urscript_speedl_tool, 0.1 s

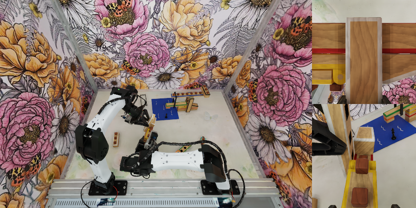R -37 686 321, 5 39 92, 93 32 -18, 55. L -40 648 404, 66 73 -19, 24 3 97, 31. Camera 866, 1 77 64, 100 -1 0

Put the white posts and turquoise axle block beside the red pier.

speedl(in_tool([0.004, -0.004, -0.035, 0.00, 0.00, 0.00]), a=5) # right
rq_move(103) # right
speedl(in_tool([0.000, 0.000, 0.000, -0.01, 0.01, -0.02]), a=5) # left
rq_move(255) # left
